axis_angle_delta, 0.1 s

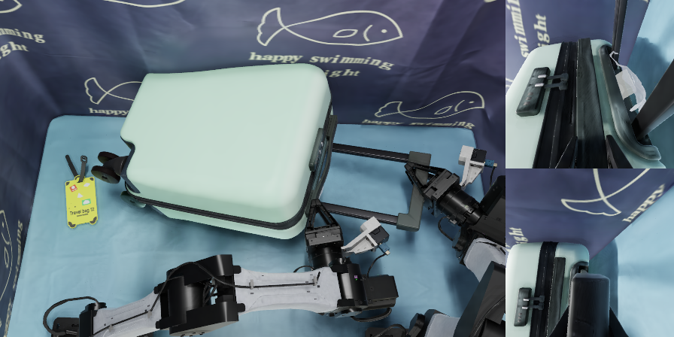R 328 -296 134, 73 65 -23, -2 -31 -95, 26. L 234 -101 156, 98 16 -10, -8 -13 -99, 26. Camera -79 10 1061, 40 1 -92, 3 -100 0

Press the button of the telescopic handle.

right position: -0.1 0.4 -2.8; rotation: -0.55 0.33 0.76 2.8; gripper: 2.4
left position: -1.2 -1.7 -1.4; rotation: 0.16 0.86 -0.49 3.3; gripper: 2.0
